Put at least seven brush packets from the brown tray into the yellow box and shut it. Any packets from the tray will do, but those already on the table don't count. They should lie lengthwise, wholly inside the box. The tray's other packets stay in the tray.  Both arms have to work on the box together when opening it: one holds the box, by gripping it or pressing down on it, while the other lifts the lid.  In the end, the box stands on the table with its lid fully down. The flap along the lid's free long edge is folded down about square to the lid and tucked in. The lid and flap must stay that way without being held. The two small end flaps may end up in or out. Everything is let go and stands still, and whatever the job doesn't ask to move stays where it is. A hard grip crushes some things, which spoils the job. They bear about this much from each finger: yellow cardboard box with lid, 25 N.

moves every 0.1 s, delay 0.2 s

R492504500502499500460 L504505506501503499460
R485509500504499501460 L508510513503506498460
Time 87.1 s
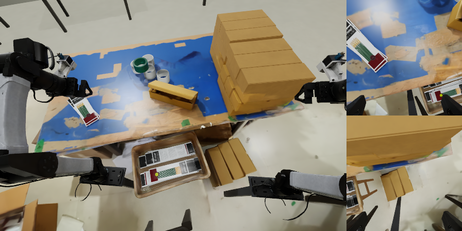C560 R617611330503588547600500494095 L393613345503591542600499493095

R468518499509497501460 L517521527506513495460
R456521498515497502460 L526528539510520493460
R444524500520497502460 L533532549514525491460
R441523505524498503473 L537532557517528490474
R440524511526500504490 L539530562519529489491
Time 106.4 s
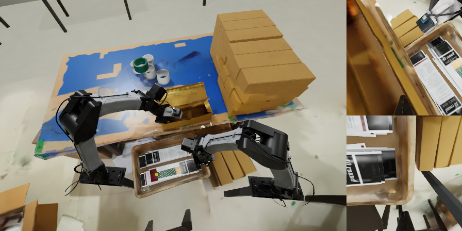C560 R530708297513599502597487521000 L491673344560579490469511405000

R498494503 L497485506
R499496501 L497476504
L497465503
R502501499 L495458501502498501500
R502501499 L491460492502496502540
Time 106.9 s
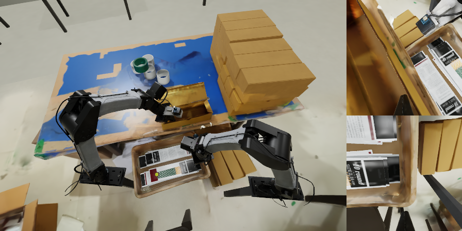C560 R528706299510599505597489520000 L491671344560580490469511405000

R502501498 L487466484501493503540
R502501498 L478479467499488506529
R502501499 L471491451496484508505
R502501499 L465499436494480511500
R502501499 L464498435495476511500
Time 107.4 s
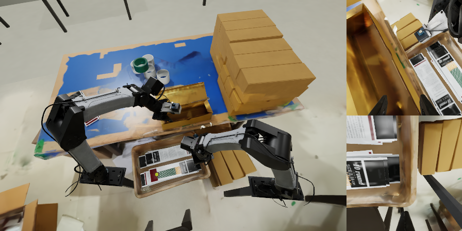C560 R528706299510599505597489520000 L488660339559580493474511404043

R502501499 L463497436496472511500
R502501499 L461499437496470512500
R502501499 L459509440495469512500
R501501499 L457520443495469513500
L457540454496471511500
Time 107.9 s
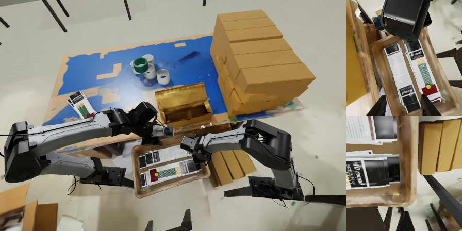C560 R528706299510599505597489520000 L478659311551586497489503401044

L460553464498473509500
L467565481500477504500
L479568493503482498500
L491563501504486493500
L501557503505490490500
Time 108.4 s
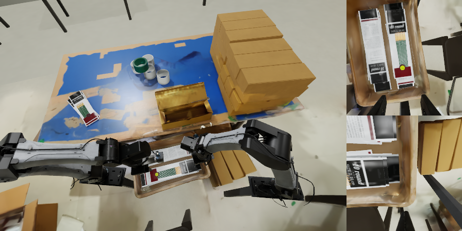C560 R528706299510599505597489520000 L460678285535594500512495401044

L510539504505493488500
L516525506506494486500
L521506509506494485500
L519497509505495487500
L513493509505495490500
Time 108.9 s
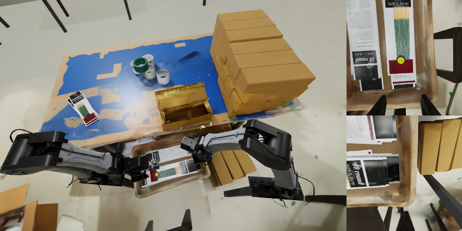C560 R528706299510599505597489520000 L453702283534594502518496402044

L506495508504496494500
L500498507504496497500
L498499507504496498500
L498499506503497499500
L500498504502498499500
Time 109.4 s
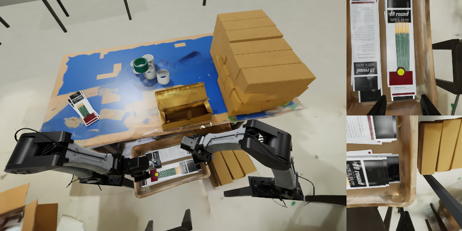C560 R528706299510599505597489520000 L457701284542591505520496402044

L501498502
hold
hold
hold
hold
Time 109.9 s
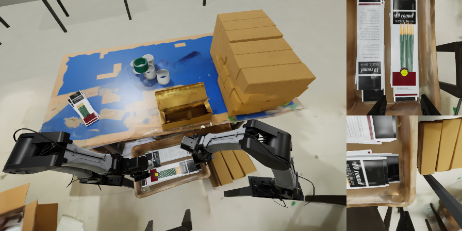C560 R528706299511599505597489520000 L457700285542590508522498403044

L491502497498500508500
L483505495496500516500
L474507492494501526500
L469507490492501532500
R500510501 L460511488491501538500
R500519501 L451515486490500541500
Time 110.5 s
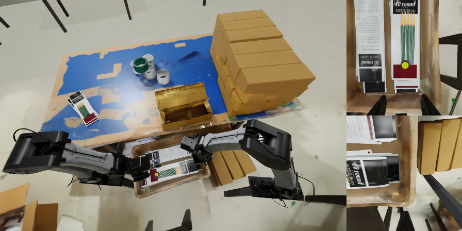C560 R528706299511599505597489520000 L455701285531595507523500403044

R501534503 L449522487491500537500
R501545505 L452528487492500530500
R501550506 L460539489494500520500
R499551506 L469547490496500511500
R497544506501499503500 L481551492497499504500
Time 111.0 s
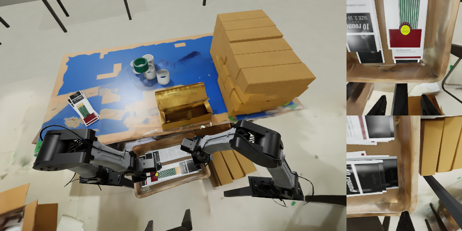C560 R529713299512599504597487520000 L443707282495600500522501403044

R495537506502499503500 L494551494
R492530506502499504500 L508547497498499495500
R491526507502499504500 L513545497498499493500
R493526505502499504500 L514541498498499493500
R496527504501499503500 L512539497498499494500
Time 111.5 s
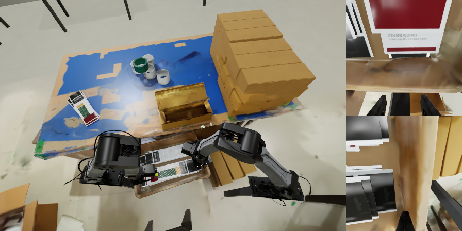C560 R531731299513599503597486520000 L432727280482598498522502402044

R496523502 L508534497498499495500
R493519502501499503500 L505532497498499497500
R489514501501500504500 L505522498499500497500
R487513500500500505500 L506514498499500498500
R487513498500500505500 L515507500499500495500
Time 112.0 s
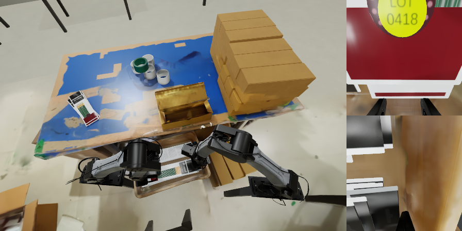C560 R529738300512599504597488520000 L437742280490599498522500403044

R487513497499500505500 L523505502500499492500
R489511497499500505500 L528504504500499489500
R489508498500500505500 L537504505501500486500
R490505499501500504500 L546502507502500484500
R491505499501500504500 L555501509502500481500
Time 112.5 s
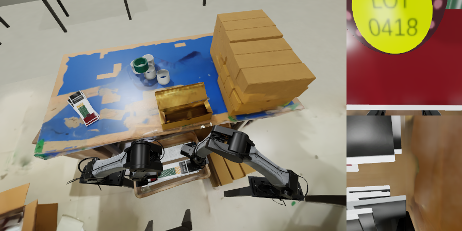C560 R528741300510599504597490520000 L437743280491600498522500403044

R491505499501500504500 L563498511503500479500
R491505498500500504500 L572495512503500476500
R493504498500500503500 L578493513504500475500
R494503499 L581492514504500474500
R495502499 L572493513504501476500
